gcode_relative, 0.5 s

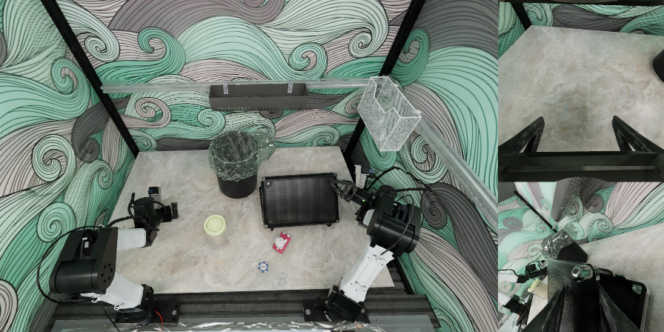R 414 -364 153, 64 77 2, 59 -47 -66, 45. L 378 330 51, 82 5 -57, 8 -100 4, 96. Camera -114 -41 868, 65 1 -76, -1 -100 -2

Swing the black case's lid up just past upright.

T1 G91 G1 X3.0 Y2.2 Z-2.2 A0.3 B0.6 C1.2 S40.3
